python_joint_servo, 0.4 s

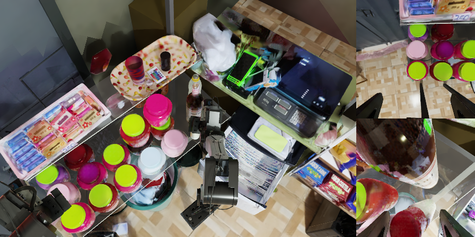R joints -43 79 34 -4 -16 7, 281 -389 165, 65 -23 -72, -58 -76 -29, 69. L joints 13 77 99 -84 6 11, 276 236 407, 49 1 -87, 1 -100 -1, 92. Camera -69 16 1231, 35 -29 -89, -64 -77 0
right.servo_j([-0.749, 1.380, 0.596, -0.066, -0.281, 0.117])
right.gripper.move(0.069)
left.servo_j([0.226, 1.340, 1.728, -1.460, 0.104, 0.197])
left.gripper.move(0.092)

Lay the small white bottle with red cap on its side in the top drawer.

right.servo_j([-0.807, 1.411, 0.394, 0.321, -0.437, -0.183])
right.gripper.move(0.070)
